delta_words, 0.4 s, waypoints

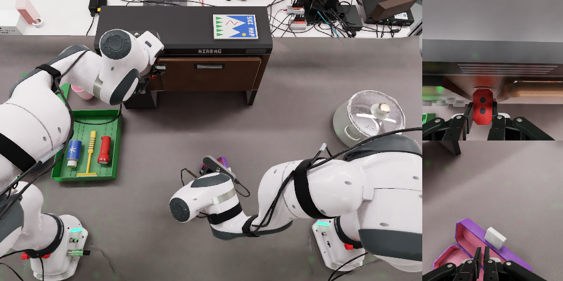R 70 955 259, 38 78 49, 79 0 -62, 8. L -193 752 579, 2 89 46, 100 -5 4, 28. Camera 1049, 3 92 39, 100 -3 0

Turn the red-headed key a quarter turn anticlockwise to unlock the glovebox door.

R left 1 up 2 near 1 tipaway 0 close 1 L left 3 away 5 tipaway 2 tipright 24 close 18
